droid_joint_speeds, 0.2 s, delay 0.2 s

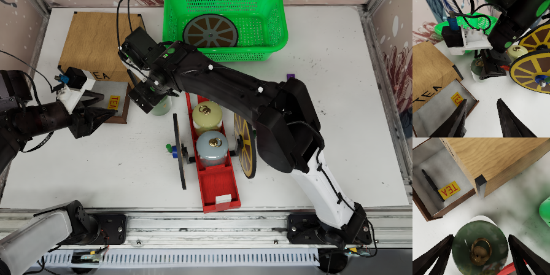R joints 52 138 123 -47 1 1, 363 149 82, 28 36 -89, 78 -62 0, 86. L joints 15 67 38 -29 52 51, 280 247 153, 51 -67 -55, -79 -62 3, 47. Camera -1 0 700, 34 0 -94, 0 -100 0

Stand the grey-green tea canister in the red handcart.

[0.00, 0.00, 0.01, -0.01, -0.01, 0.00, 0.19, 0.00, 0.00, 0.00, 0.00, 0.00, 0.00, 0.47]
